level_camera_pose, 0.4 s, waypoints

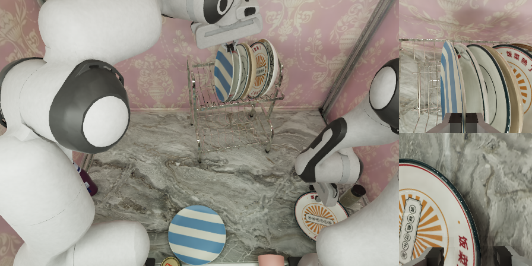R 436 841 404, 2 96 -28, -1 28 96, 45. L 95 403 691, 20 97 16, 97 -22 12, 4. Camera 871, -1 77 64, 100 1 0
R609710351502596472499528596045 L524601423520597516597478512004

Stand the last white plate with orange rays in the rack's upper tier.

R609712350500597474500526597047 L522602422520597516597478512001
